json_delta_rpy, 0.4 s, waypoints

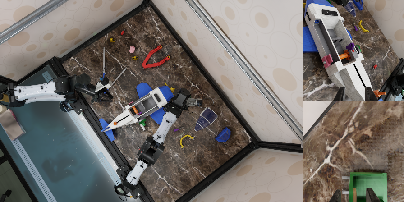R 569 -108 58, 63 2 -78, -52 -73 -44, 31. L 194 125 204, 47 -76 -45, -50 -65 57, 24. Camera 262 -157 1346, 9 12 -99, 81 -59 0

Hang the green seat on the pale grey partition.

{"right": {"position": {"x": -0.7, "y": -0.1, "z": -0.9}, "rotation": {"roll": -0.4, "pitch": -0.1, "yaw": 0.1}, "grip": 0.00}, "left": {"position": {"x": -0.4, "y": 0.2, "z": -0.5}, "rotation": {"roll": 0.2, "pitch": -0.1, "yaw": 0.1}, "grip": 0.25}}
